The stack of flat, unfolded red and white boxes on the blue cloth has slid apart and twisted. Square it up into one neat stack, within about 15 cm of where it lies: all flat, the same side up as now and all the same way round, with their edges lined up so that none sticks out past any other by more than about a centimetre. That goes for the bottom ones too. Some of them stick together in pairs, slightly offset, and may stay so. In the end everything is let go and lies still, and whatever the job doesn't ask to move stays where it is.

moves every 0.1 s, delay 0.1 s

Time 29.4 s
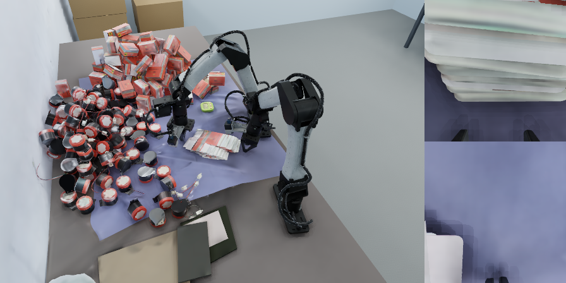C544 R469721485500600500404500527004 L535720471479598505527501596039

hold
hold
hold
R501500499500500500512 L498501500
R502500498500500501512 L496501501
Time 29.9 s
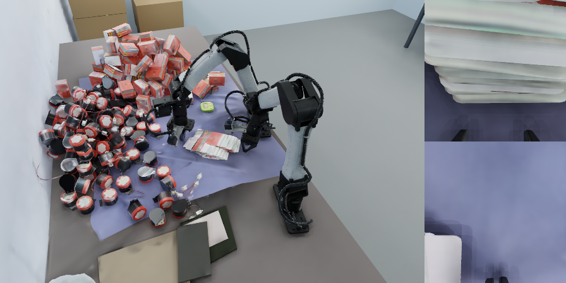C544 R469721485500600500404500527009 L535721471479598505527501596039

R504500498500500500519 L494501501
R505500498499500500513 L492499502
R504498499499500501520 L491498504
R505497499499500501513 L490497505
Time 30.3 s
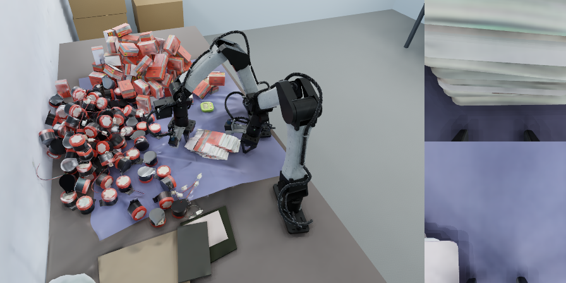C544 R470722484501600501404501527033 L535722471479598503529503596039

R506498499499501501520 L488497506
R505498499499501501513 L486497507
R506498499499501502520 L485497507
R505498499499501502514 L486497507
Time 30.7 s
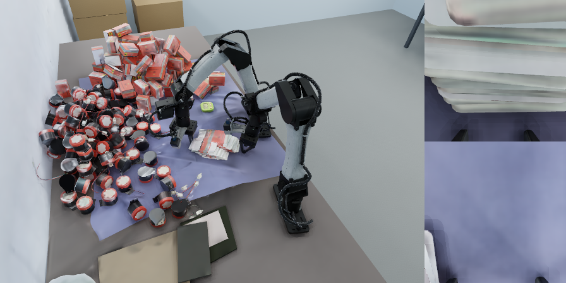C544 R472722483501600501404501527058 L534722472479598504530503595039

R505498499499501501520 L486498506
R504498499499501501513 L487498506
R506499499499501501520 L486498506
R507499499500501500514 L486498506
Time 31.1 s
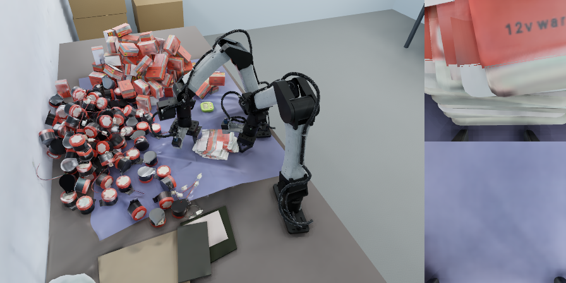C544 R474722483501600501404501527083 L532722472479598504530503595039

R506499500500500500507 L487498505
R503499501 L489498504
R503499501 L491498504
R503499501 L491498504
